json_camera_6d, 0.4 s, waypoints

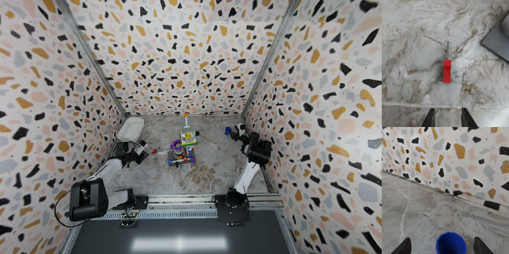R 333 17 997, -52 -62 58, 85 -44 30, 66. L -321 192 893, 42 3 90, 80 45 -39, 29. Camera 898, 1 -64 -77
{"right": {"position": [0.333, 0.017, 0.997], "rotation": [-0.070, -0.652, -0.755, 0.849, -0.436, 0.297], "gripper": 0.066}, "left": {"position": [-0.321, 0.192, 0.893], "rotation": [0.422, -0.891, -0.170, 0.801, 0.454, -0.390], "gripper": 0.029}}

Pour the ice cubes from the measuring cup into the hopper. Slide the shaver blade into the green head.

{"right": {"position": [0.354, 0.051, 1.025], "rotation": [0.031, -0.659, -0.751, 0.882, -0.335, 0.331], "gripper": 0.067}, "left": {"position": [-0.313, 0.202, 0.926], "rotation": [0.411, -0.871, -0.267, 0.774, 0.489, -0.403], "gripper": 0.030}}
